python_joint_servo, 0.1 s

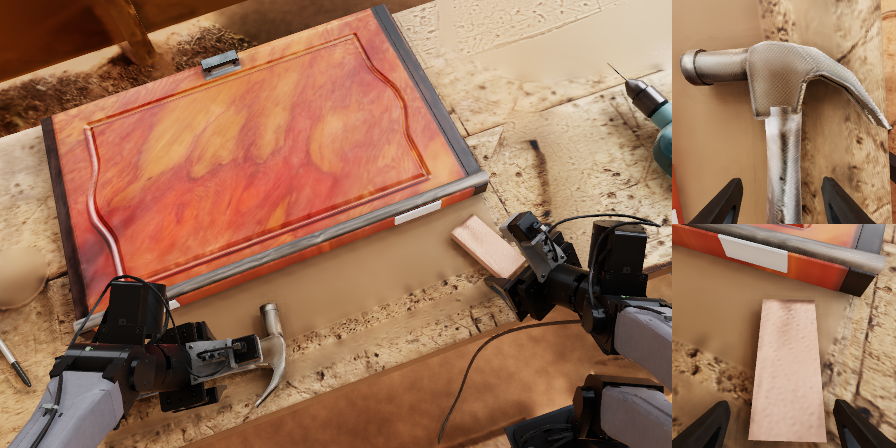R joints -23 66 10 4 -34 -36, 249 -294 20, 68 34 -65, 43 -90 -2, 77. L joints -21 83 44 -35 18 74, 240 160 39, 11 -36 -93, -98 9 -16, 58. Camera -1 -5 858, 43 -7 -90, -30 -95 -7
right.servo_j([-0.401, 1.157, 0.172, 0.075, -0.602, -0.625])
right.gripper.move(0.077)
left.servo_j([-0.365, 1.457, 0.762, -0.616, 0.315, 1.286])
left.gripper.move(0.058)

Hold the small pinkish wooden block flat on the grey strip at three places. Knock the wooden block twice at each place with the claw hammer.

right.servo_j([-0.383, 1.199, 0.161, 0.147, -0.573, -0.600])
right.gripper.move(0.075)
left.servo_j([-0.371, 1.486, 0.709, -0.526, 0.288, 1.258])
